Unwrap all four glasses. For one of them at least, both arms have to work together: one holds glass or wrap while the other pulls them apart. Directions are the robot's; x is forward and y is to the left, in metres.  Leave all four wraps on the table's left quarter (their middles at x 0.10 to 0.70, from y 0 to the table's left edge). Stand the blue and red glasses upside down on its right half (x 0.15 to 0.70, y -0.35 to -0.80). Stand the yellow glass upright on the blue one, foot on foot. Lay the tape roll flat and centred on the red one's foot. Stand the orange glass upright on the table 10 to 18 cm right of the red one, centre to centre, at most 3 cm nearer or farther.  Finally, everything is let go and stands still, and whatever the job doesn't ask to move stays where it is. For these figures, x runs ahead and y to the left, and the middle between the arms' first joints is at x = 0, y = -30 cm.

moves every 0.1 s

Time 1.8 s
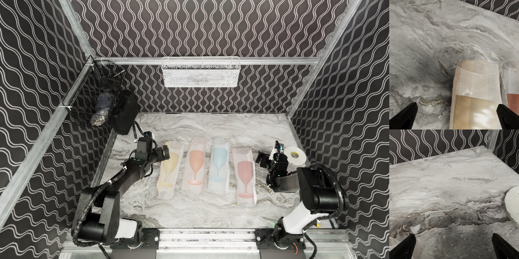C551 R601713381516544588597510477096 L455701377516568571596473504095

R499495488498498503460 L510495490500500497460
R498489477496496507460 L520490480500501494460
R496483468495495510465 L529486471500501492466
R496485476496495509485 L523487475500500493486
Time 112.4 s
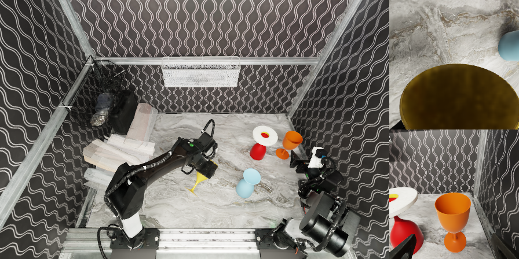C551 R627683365503510600600502497095 L516696348535593513575481436077

L529445499514517473490
L530443499515517472490
L530443499515517471490
L529442499515517471490
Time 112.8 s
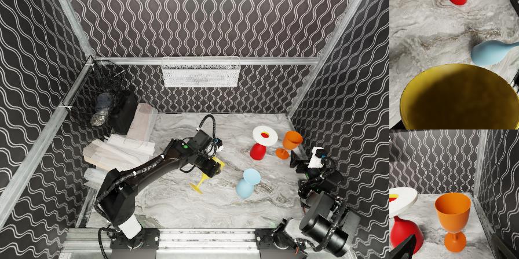C551 R627683365503510600600502497095 L523686346556582514559472424077

L529441498515517471490
L529438497516517470490
L529436496516518470490
L528434495516518469490
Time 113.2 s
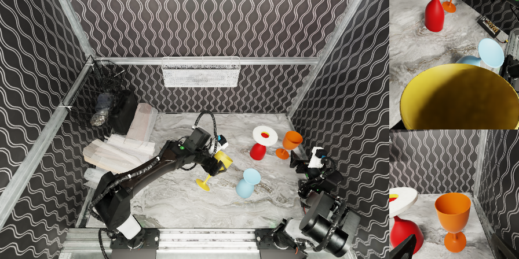C551 R627683365503510600600502497095 L530677345574567510541468414077

L527432495517518469490
L526431494517518469490
L525430492517518469490
L524429492518518468490
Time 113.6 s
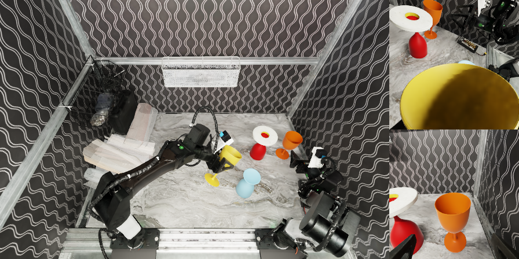C551 R627683365503510600600502497095 L538666344587548503520469407077

L524428492518518468490
L526431490518519468490
L528435490517519469490
L535444488516518471490
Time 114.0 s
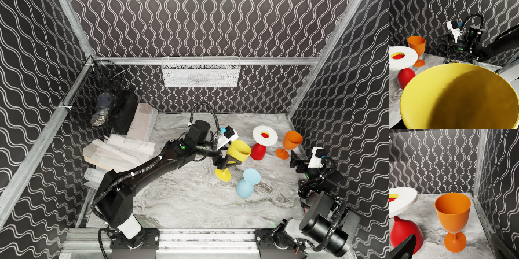C551 R627683365503510600600502497095 L546655343596527493500477403077

L540447485515516472490
L539448482515514475490
L536452481513512477490
L530456485512509479490
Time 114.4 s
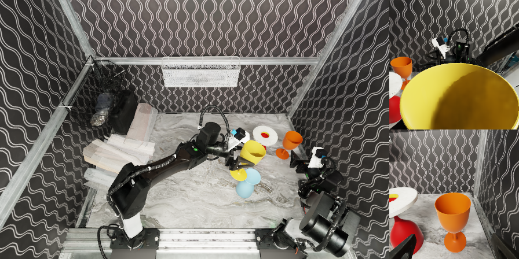C551 R627683365503510600600502497095 L558652340598513483485485402077

L525461488511507481490
L521466489509506483490
L516466490508505485490
L509469492508504487490
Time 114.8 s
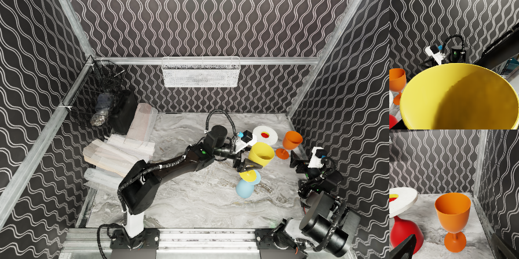C551 R627683365503510600600502497095 L565652338597507479479489403077

L505471493507503488490
L502474494507502489490
L502478494506502490490
L502483493505502491490
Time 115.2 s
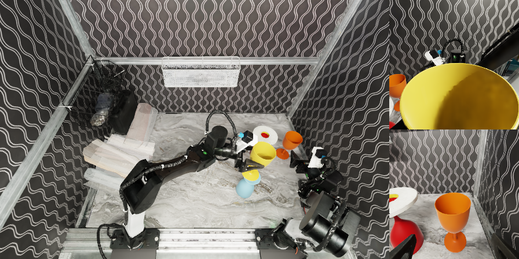C551 R627683365503510600600502497095 L566651338598504478478493403077

L502487493504502492490
L501488493504502493490
L501487494503502494490
L500484494503502494490
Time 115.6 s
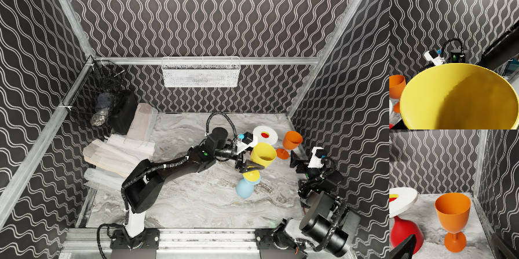C551 R627683365503510600600502497095 L567652338597503478478494403077

L499483494503502494490
L499483494503502494490
L499483494503502494490
L499483494503501494490
L499483494503501494490
L499485494503501495490
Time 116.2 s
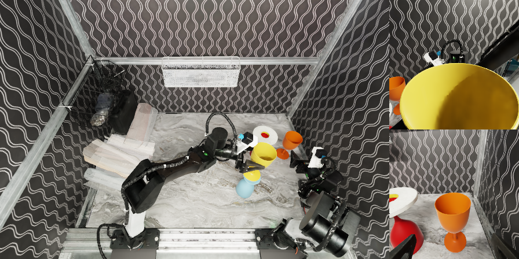C551 R627683365503510600600502497095 L567652338597502477477495403077

L499486495503501495490
L499486496502501496490
L499486496502501496490
L499487496502501496490
L499487496502501496490
L499487496502501496490
L499487495502501496490
L499487496502501496490
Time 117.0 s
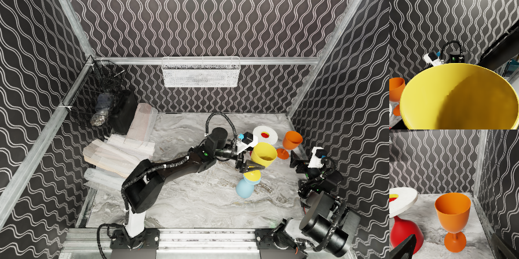C551 R627683365503510600600502497095 L567651337597501477477495403077

L499488496502501496490
L499488496502501496490
L499489496502501497490
L499490496502501497490
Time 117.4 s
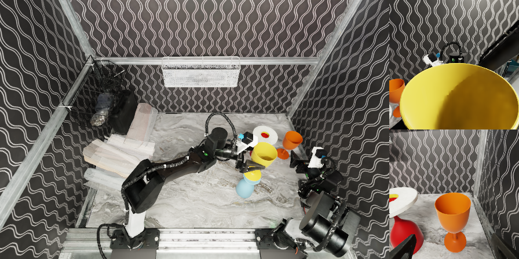C551 R627683365503510600600502497095 L567651337597500477477495403077

L499490497502501497490
L499490497502500497490
L499490497502500497490
L499490497502500497490
L499490497502500497490
L501494497501500497490
L503499496500500498490
L503501497
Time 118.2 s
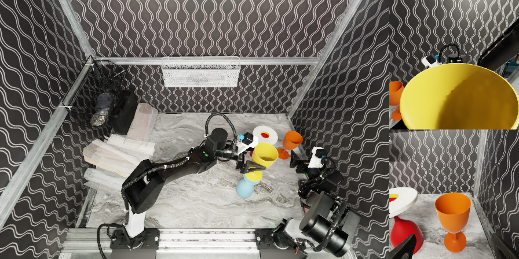C551 R627683365503510600600502497095 L567650336597499476476497403077

L502503499
L501505501
L501507502
L501509503
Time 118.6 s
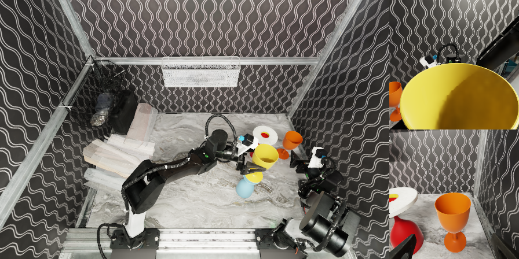C551 R627683365503510600600502497095 L567651335597498475475497403077

L501511503
L501512503
L501513503
L501509503
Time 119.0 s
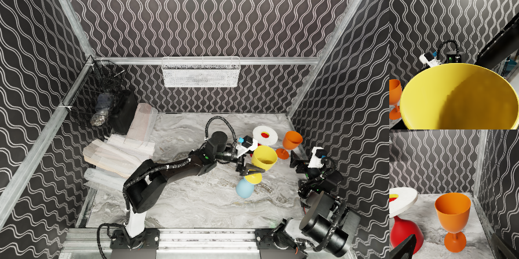C551 R627683365503510600600502497095 L567654335597499475475496403077

L501508503
L501507503
L501509503
L501511502
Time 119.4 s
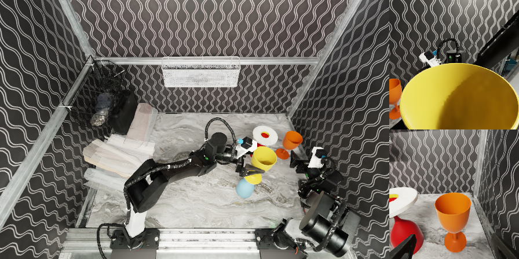C551 R627683365503510600600502497095 L568655335597498475475497403077

L501509502
L501506502
L501503503
L501503503
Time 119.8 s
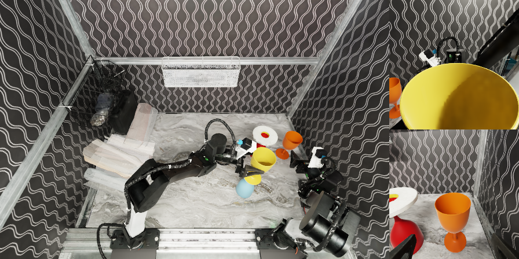C551 R627683365503510600600502497095 L567656335597498475475497403077

L501504503
L501504502
L501504502
L501504503
L501504502
L501504503
L501504503
L501504503
L501504503
L501504502
L501503502
L500503502
L500503502
L500503502
L500503502
L500503502
L501503502
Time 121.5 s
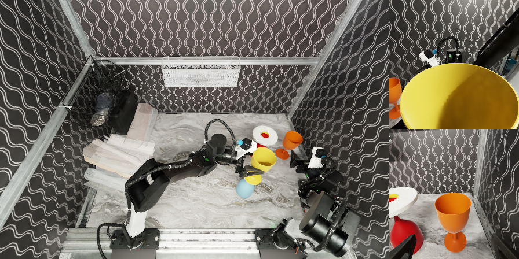C551 R627683365503510600600502497095 L568656335597498475475497403077

L501503502
L500503502
L500502502
L500503502
